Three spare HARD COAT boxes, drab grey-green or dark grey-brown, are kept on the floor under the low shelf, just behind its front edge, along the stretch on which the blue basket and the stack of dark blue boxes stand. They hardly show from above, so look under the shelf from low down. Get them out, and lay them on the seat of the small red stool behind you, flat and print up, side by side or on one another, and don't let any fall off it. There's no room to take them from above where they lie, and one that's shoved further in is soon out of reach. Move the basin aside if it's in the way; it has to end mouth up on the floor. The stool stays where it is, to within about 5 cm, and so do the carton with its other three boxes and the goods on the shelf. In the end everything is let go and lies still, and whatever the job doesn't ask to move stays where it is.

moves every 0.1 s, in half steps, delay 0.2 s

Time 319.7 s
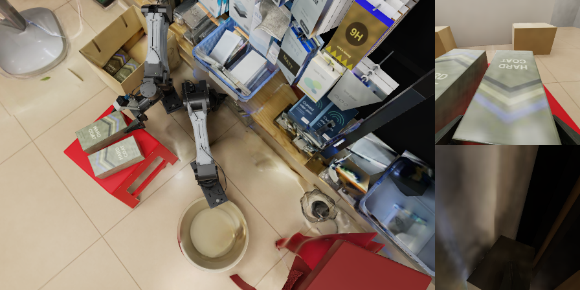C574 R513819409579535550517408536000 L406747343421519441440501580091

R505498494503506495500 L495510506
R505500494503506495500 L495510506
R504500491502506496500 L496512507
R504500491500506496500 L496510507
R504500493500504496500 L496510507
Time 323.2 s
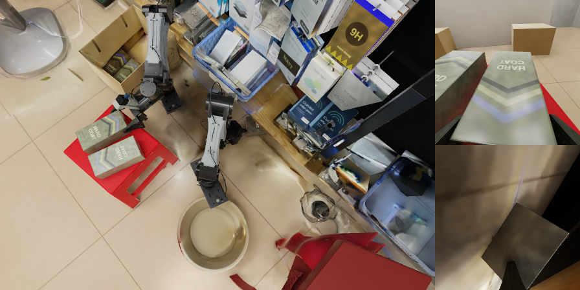C574 R537819360575558532531426560000 L406746343421518441441501580091

R556490454484492501500 L499512502
R550486458487492500500 L499512502
R541480462492492498500 L499512502
R528480476495492497500 L500512500
R509472473495500497500 L500512500
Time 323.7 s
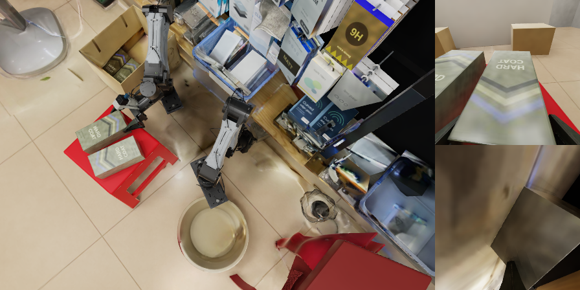C574 R548819349573563527534433566000 L406747343421518442441501581091

R496462469496504498500 L500512500
R489458463499510497500 L500512500
R488464462499514497500 L500512500
R494474472502512496500 L500512500
R499480484502510496500 L501508498
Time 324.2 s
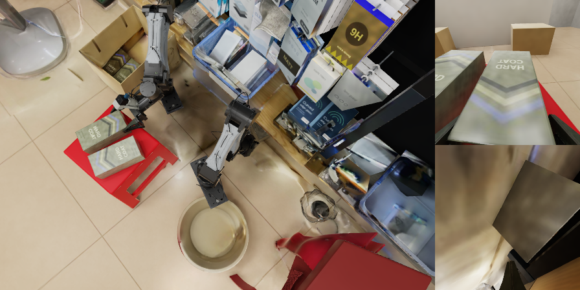C574 R549815343573564525534435568000 L405747343421518442441501581091

R500486491502506496500 L503506499
R501486494 L503504499
R500486496 L504502497
R500488496 L504502497
R500488496 L504502497
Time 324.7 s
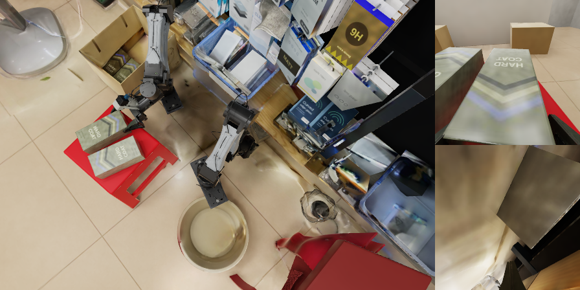C574 R549813341574564522537435566000 L405748344420519442441500581091

R500488496 L504502497
R500488496 L504502497
R500488496 L504502497
R499488497
R500490500
R500494500
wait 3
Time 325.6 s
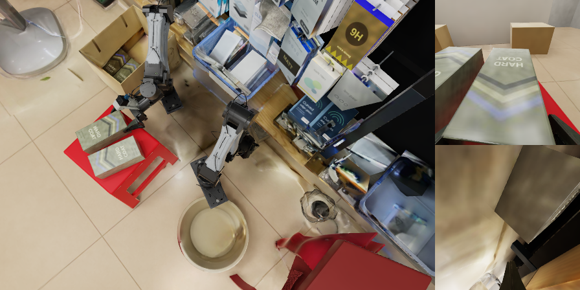C574 R549812340575563521537434566000 L405748344421519442441499581091

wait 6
R510492485504510502500 L512488504
R521484468508522502500 L524474510
R530476448512534504500 L537448516494502499500
R537476431513542504500 L538416522483508498500
R539472426516546504500 L534406526477514497500
R538474425518548504500 L529406528471518495500
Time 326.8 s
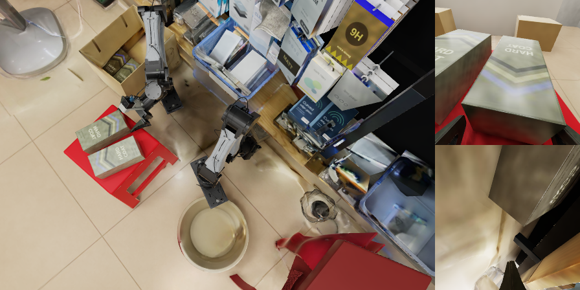C574 R551809337576562518542432560000 L410751345424525440436490577091

R536474424518548504500 L531422513470510496500
R536474424519548503500 L538434499469502495500
R534474423521548502500 L548460484475488496500
R531476424521548502500 L559478471480480495500
R530476426521546502500 L564494467487474496500
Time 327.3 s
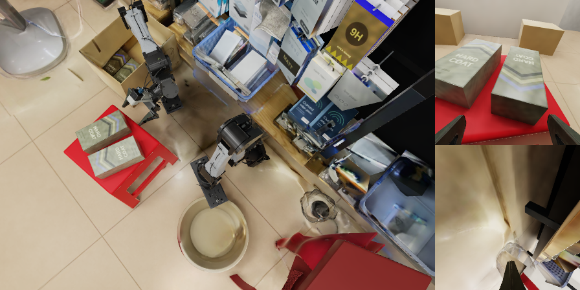C574 R559802322578563499559428536000 L420741348426526437433487573091

R532474431521544502500 L566510466496470498500
R537470436523544498500 L569524470504466502500
R543464441525544495500 L572536471513462506500
R543462441525542495500 L576542473513460509500
R542460438527542496500 L577544476513460509500
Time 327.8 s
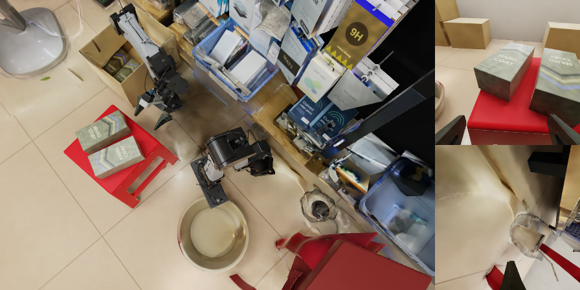C574 R563797303572566478568427505000 L435742341444524421418496557091

R538462447525536495500 L578546479515458510500
R536464455521530493500 L579544481516458508500
R527478478516518495500 L581546485516458508500
R521488493511508496500 L583546486514456507500
R517494502508502497500 L584548488514456507500
